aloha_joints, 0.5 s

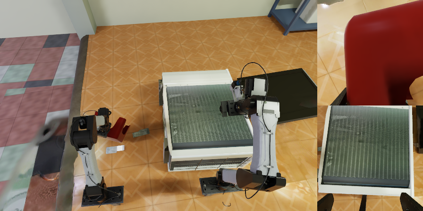R joints -12 76 99 -83 -7 -12, 274 -349 653, 51 1 -86, 2 -100 0, 92. L joints 2 130 72 -21 -17 -69, 411 371 249, 17 30 -94, 95 -31 7, 53. Camera -130 10 1319, 56 -3 -83, -8 -100 -2
[0.031, 2.262, 1.250, -0.370, -0.293, -1.208, 0.58, -0.213, 1.321, 1.728, -1.454, -0.116, -0.202, 1.00]

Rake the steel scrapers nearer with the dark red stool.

[0.021, 2.330, 1.423, -0.484, -0.307, -0.780, 0.16, -0.213, 1.321, 1.728, -1.454, -0.116, -0.202, 1.00]
